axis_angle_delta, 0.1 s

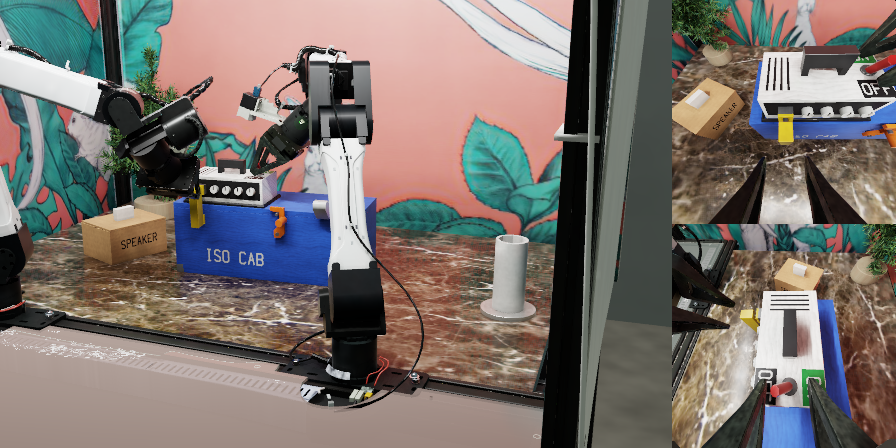R 368 9 205, -9 70 -71, 99 10 -2, 41. L 254 104 173, 77 7 -63, 8 -100 -2, 41. Camera -973 -642 518, 90 34 -27, 35 -94 0

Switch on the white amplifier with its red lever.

right position: 0.6 0.0 0.3; rotation: -0.46 -0.32 -0.83 1.0; gripper: 4.0
left position: 0.0 0.0 0.0; gripper: 4.2
